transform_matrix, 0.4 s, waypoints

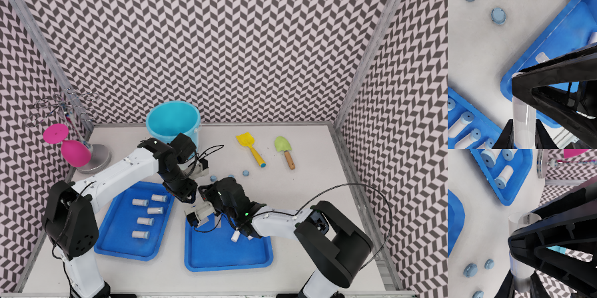R 321 20 127, 63 65 -42, 28 32 91, 16. L 288 57 132, -5 -27 -96, -66 -71 24, 22. Camera -124 -63 881, 64 1 -77, 0 -100 -1
right matrix: -0.728 0.279 0.626 0.321 0.685 0.321 0.654 0.020 -0.018 0.905 -0.425 0.127; gripper: 0.016
left matrix: 0.751 -0.658 -0.050 0.288 -0.644 -0.715 -0.272 0.057 0.143 0.237 -0.961 0.132; gripper: 0.022

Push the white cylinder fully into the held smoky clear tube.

right matrix: -0.729 0.279 0.625 0.320 0.684 0.329 0.651 0.019 -0.024 0.902 -0.431 0.127; gripper: 0.013
left matrix: 0.751 -0.658 -0.051 0.288 -0.644 -0.714 -0.274 0.057 0.143 0.238 -0.961 0.132; gripper: 0.017
